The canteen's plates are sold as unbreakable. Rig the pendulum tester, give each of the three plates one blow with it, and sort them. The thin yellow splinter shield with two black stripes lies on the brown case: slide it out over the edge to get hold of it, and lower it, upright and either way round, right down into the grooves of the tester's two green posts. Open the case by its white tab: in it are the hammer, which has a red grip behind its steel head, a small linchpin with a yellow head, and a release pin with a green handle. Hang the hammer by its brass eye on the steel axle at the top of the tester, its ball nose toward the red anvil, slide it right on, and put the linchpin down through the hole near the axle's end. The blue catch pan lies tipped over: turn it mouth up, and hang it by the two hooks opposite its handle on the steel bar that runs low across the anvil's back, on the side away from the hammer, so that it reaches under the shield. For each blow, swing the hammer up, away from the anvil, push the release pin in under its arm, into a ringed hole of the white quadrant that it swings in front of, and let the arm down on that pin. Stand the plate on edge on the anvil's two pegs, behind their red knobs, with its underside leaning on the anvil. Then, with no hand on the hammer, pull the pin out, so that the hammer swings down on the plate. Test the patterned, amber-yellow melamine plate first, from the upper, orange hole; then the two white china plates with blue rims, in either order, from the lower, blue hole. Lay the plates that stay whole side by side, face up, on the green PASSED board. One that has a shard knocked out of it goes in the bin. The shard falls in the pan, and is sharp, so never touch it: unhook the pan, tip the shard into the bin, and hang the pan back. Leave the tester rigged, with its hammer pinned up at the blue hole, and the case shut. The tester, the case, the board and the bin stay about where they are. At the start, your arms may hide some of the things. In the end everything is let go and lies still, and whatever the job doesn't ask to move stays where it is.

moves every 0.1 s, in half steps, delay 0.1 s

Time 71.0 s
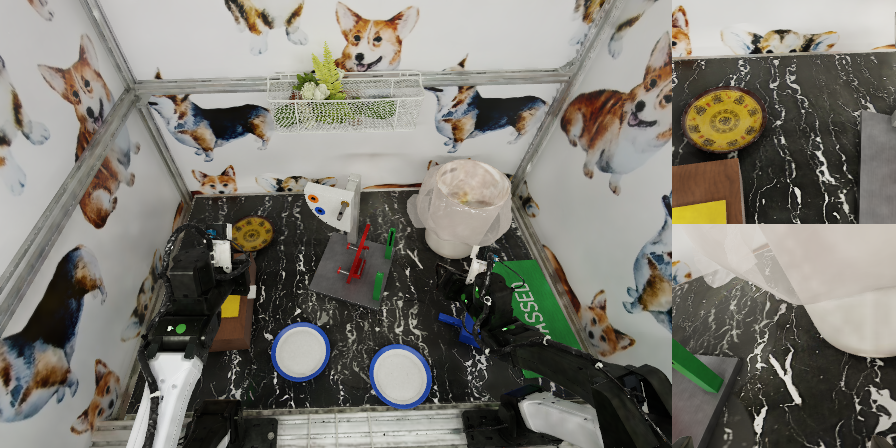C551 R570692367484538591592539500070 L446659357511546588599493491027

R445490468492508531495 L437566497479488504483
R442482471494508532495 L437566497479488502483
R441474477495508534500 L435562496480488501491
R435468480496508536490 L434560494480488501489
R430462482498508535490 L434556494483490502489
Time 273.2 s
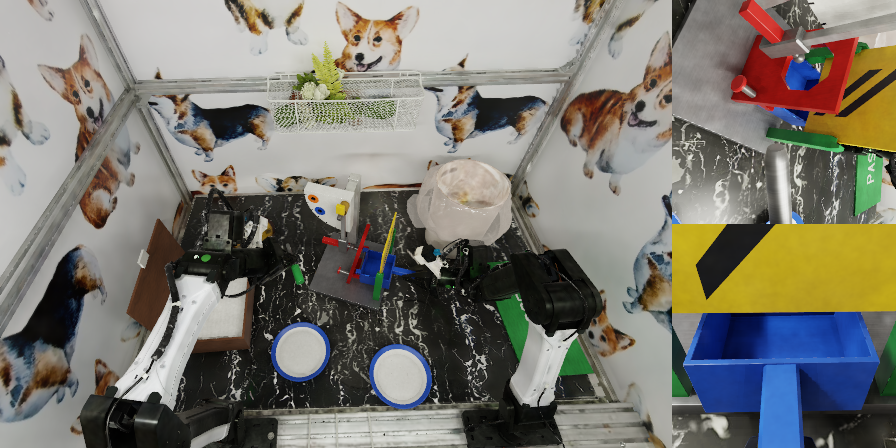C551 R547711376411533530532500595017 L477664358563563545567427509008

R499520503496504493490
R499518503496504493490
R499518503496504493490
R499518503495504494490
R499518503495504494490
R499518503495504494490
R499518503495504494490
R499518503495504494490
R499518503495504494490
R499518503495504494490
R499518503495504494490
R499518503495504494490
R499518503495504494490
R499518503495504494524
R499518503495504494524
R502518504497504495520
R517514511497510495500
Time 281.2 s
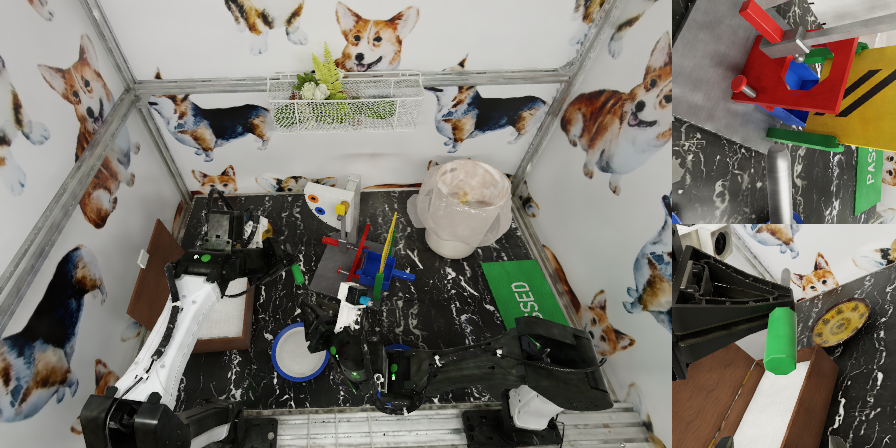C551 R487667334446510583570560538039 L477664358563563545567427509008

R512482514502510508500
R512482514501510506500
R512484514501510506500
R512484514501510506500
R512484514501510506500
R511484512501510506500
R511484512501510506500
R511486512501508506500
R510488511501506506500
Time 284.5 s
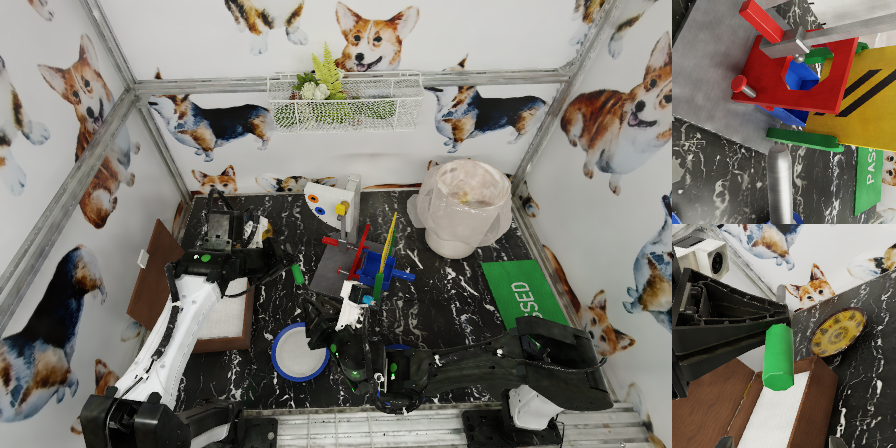C551 R488665335449508585569563536039 L477664358563563545567427509008

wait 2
R494498510
R489498522
R483500532501500497500
R477510534
R472520533500496491500
R470522529502494490500
R470520529502494490500
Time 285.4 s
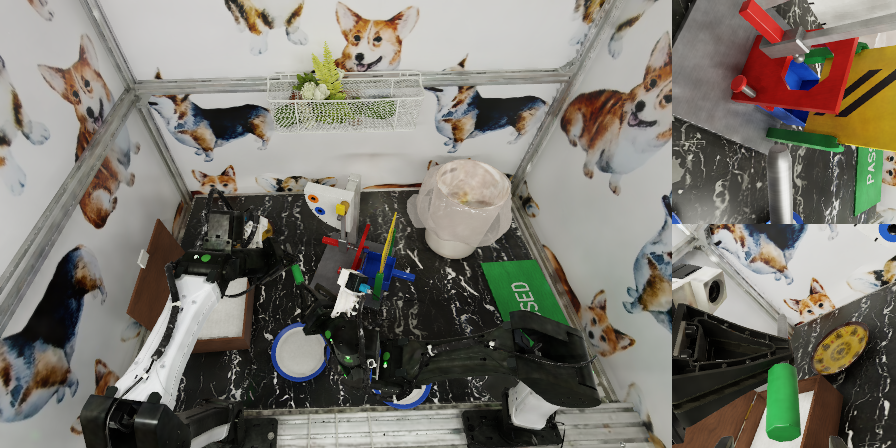C551 R485663342452506587569565533039 L477664358563563545567427509008

R472520528502494490500
R476516519500494491500
R479516516500494491500
R480518513502494490500
R481524515501494488500
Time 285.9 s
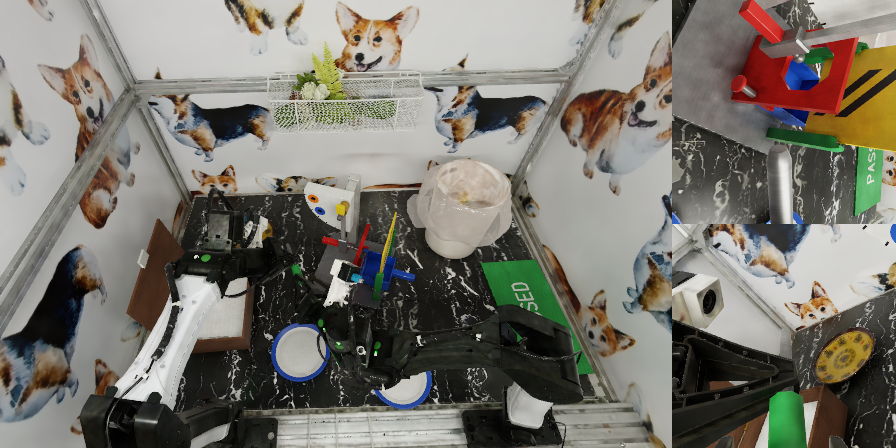C551 R482662347452506587568565534039 L477664358563563545567427509008

R482526514500494487500
R483524511501494488500
R482520509499494489500
R484524508499494489500
R485524510499496489500
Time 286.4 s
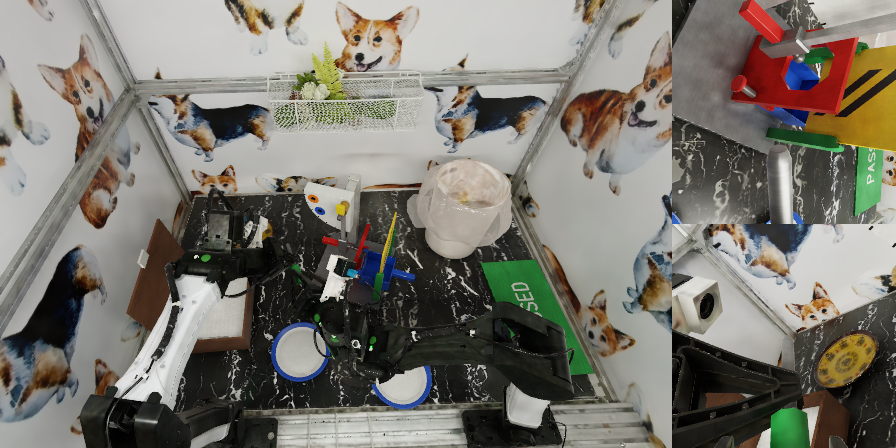C551 R481662349451506587569564534039 L477664358563563545567427509008

R488526506499496489500
R488526504499496489500
R491526500501494488500
R491524500499494489500
R491524500499496489500
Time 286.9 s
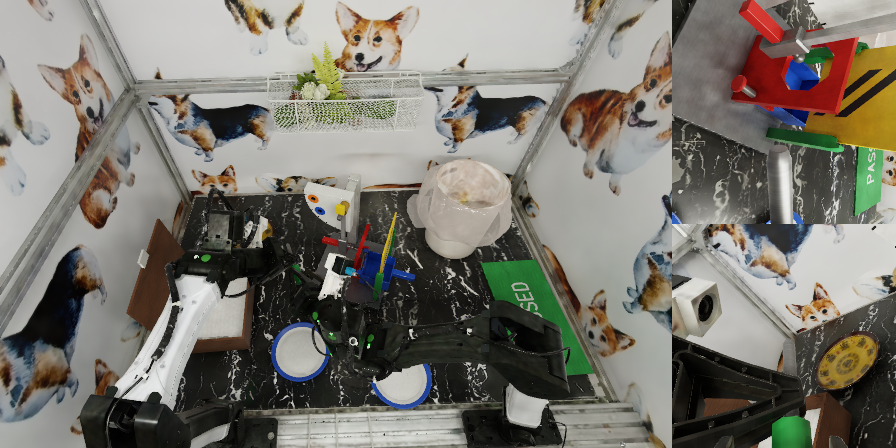C551 R480662350451506587569564534039 L477664358563563545567427509008

R492524502499496489500
R492524502499496489500
R492526502499496489500
R494526501499496489500
R494524501499496489500
R494526501499496489500
R494526501499496489500
R494526501499496489500
R494526501499496489500
R494524501499496489500
R494524501499496489500
R495518498500496491500
R496512500501498493500
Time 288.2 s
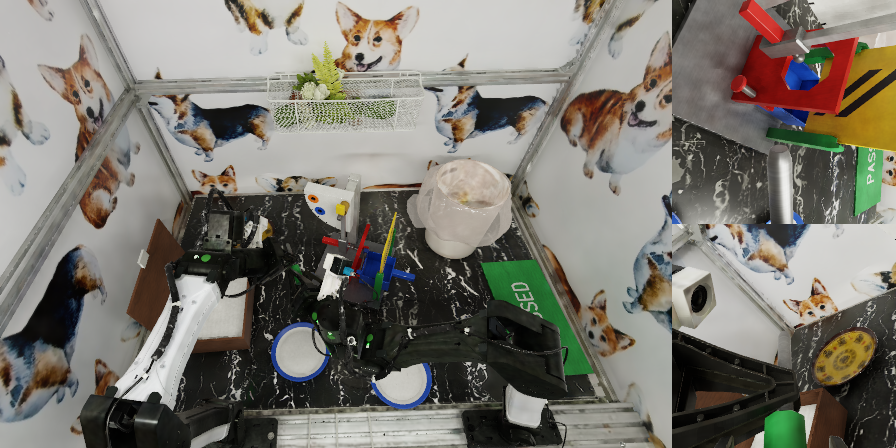C551 R480664350451507587570563534039 L477664358563563545567427509008

R497510499
R497510499
R497508499
R497508499
R497508499
R497508499
R497508499
R497508499
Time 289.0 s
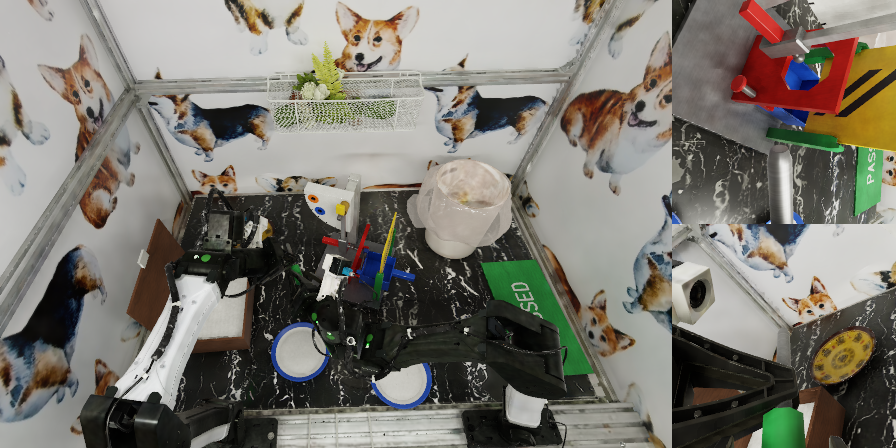C551 R479665350451508587571562535039 L477664358563563545567427509008

R497506499
hold
hold
hold
hold
R499500498500498500461
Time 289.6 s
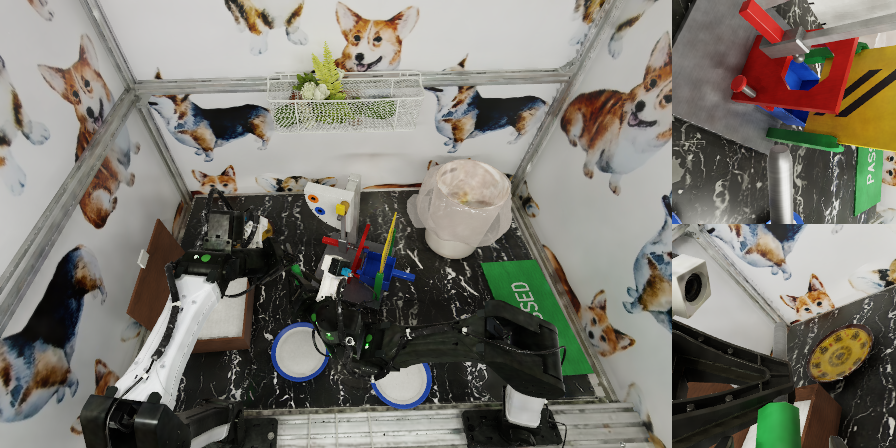C551 R479666350451508587571561535039 L477664358563563545567427509008

R500500500500498500461
R500500500500500500482
R500500500500500500483
R500500500500500500483
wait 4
L500500500500500500532
L500500500500500500532
L500500500500500500524
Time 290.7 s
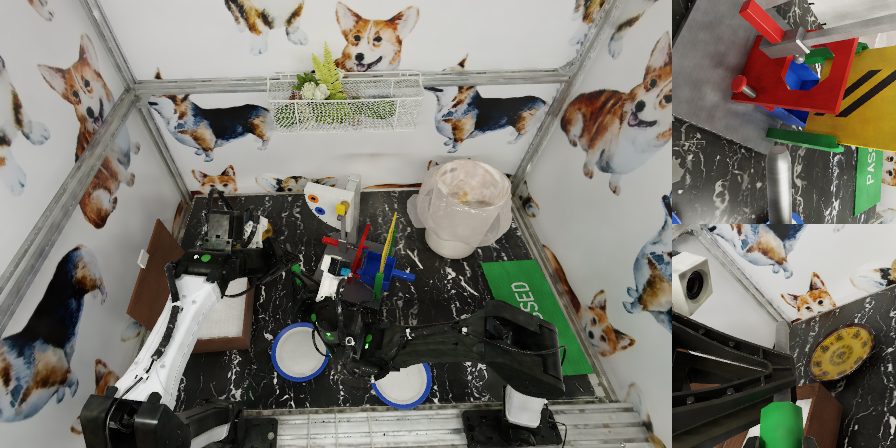C551 R479666350450509586572560535018 L477664358563563545567427510038

hold
R503496501
R503496501
R503496501
R503496501
R503496501
R503496501
R502496499 L488488490
R502496499 L477476482
R502496499 L462460475
R502496499 L457446468503500496500
R500496500 L462458500501496488500
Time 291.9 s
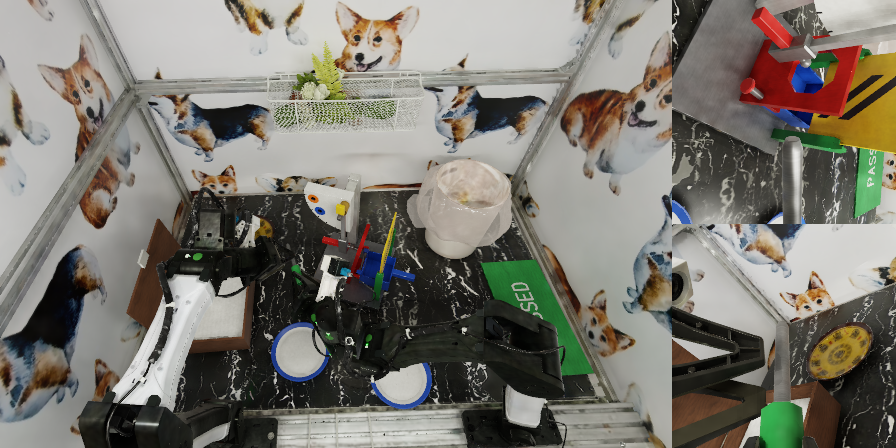C551 R479666350450509586572560535018 L471660357561563548567427511038

L471480531498492479500
L481498550496492475500
L489510569492494468500
R502496499 L496510579494496463500
L499508577496498462500
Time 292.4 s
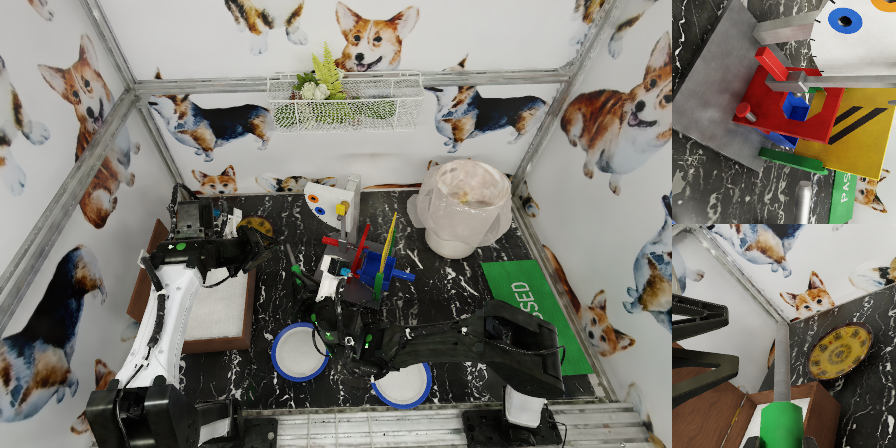C551 R479666350450509586572560535018 L465661366566557550556419519038

L510512576498502461500
L519516576499506460500
L521512557501506468500
L520522548500506470500
L522526543501506472500
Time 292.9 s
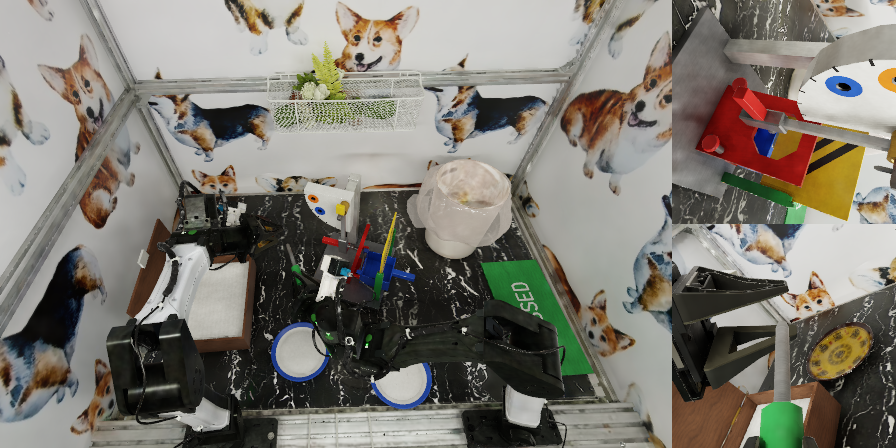C551 R479666350450509586572560535018 L467666379576545548539411522038

R500496504497502508490 L526536541502506474505
R500494509495506516490 L527546538501506477505
R499492516491510530490 L526542529505506479500
R499490523487514540490 L528536524509506482500
R498492530485518549490 L527530517511504486500
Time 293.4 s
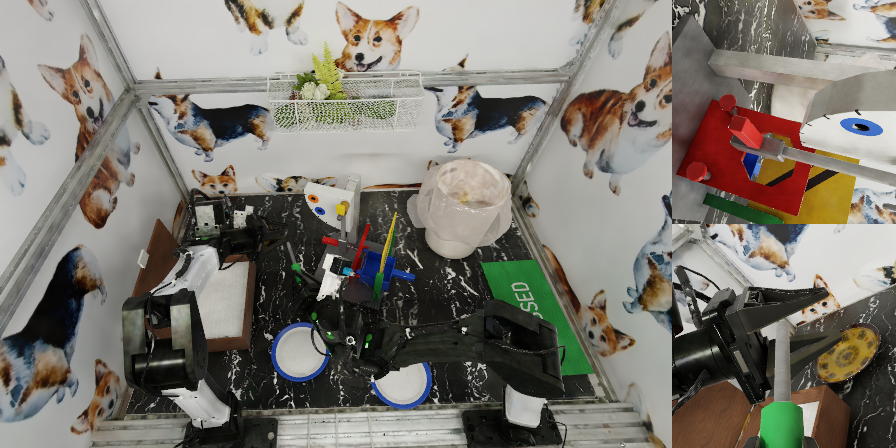C551 R479664351451506587566568532018 L469675386581535548528406521043

R497492533485520553490 L527528513510502488500
R498492535484522556490 L526526511509502491500
R500490534485522557490 L527528509507502492500
R501490536485522557490 L528534506505502493500
R502492535485522557490 L528538501505500493500
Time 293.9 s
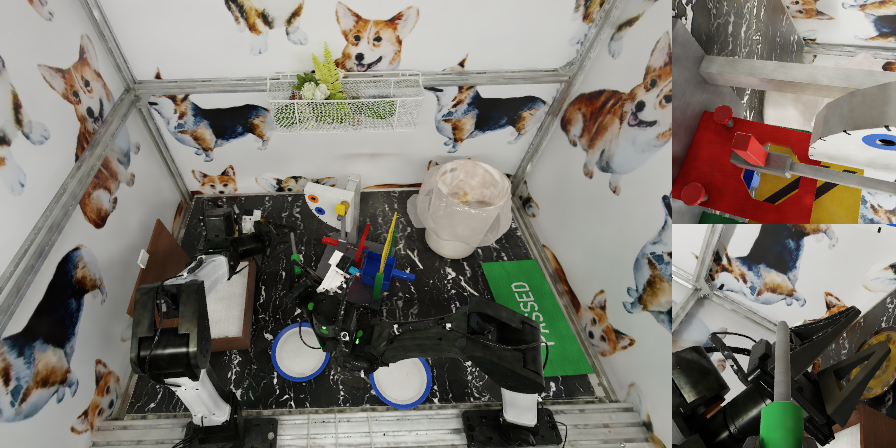C551 R478662357459500591544588520018 L473681388582529549524404516043

R502494535487522557490 L529540499504500495500
R501496533487522557490 L529540499504498495500
R502498530487520554490 L529538499505496497500
R503500528489518548490 L526536498505496497500
R505504522493514538490 L519528501504496498500
